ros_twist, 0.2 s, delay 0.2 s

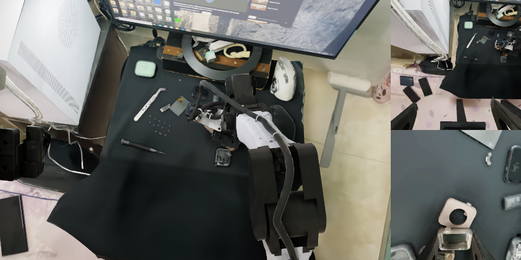R 459 -60 21, 19 22 -96, 97 -19 15, 37. L 277 250 437, 46 1 -89, 4 -100 0, 92. Camera 173 -28 949, 28 4 -96, 13 -99 0

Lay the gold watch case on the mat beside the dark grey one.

right_twist: {linear: {x: 0.011, y: 0.015, z: 0.072}, angular: {x: 0.13, y: 0.04, z: -0.54}}
right_gripper: {position: 0.032}
left_twist: {linear: {x: 0.000, y: 0.000, z: 0.000}, angular: {x: 0.00, y: 0.00, z: 0.00}}
left_gripper: {position: 0.092}
